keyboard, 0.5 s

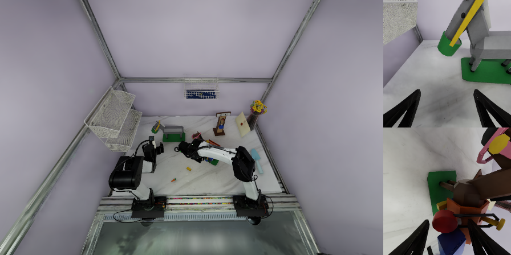R 83 777 417, 33 80 50, 46 -60 65, 66. L -273 812 502, -15 39 91, 99 7 13, 95. Camera 892, 1 77 63, 100 -1 0

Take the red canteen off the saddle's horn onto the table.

R> a3 f1 s2 q1
